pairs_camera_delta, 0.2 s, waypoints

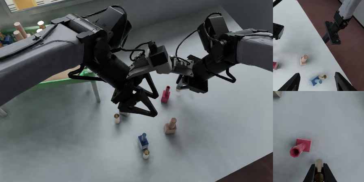R 137 -21 675, -43 34 83, 12 -89 43, 16. L 38 26 501, 75 59 31, -14 60 -79, 63. Camera 627, 3 -50 -87

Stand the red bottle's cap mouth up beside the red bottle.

R: position x=-5 y=+22 z=+5 rotation rx=-3.9 ry=-0.9 rz=+0.1 grip=-16 | L: position x=+9 y=+2 z=+7 rotation rx=+2.8 ry=+4.3 rz=+5.3 grip=+1
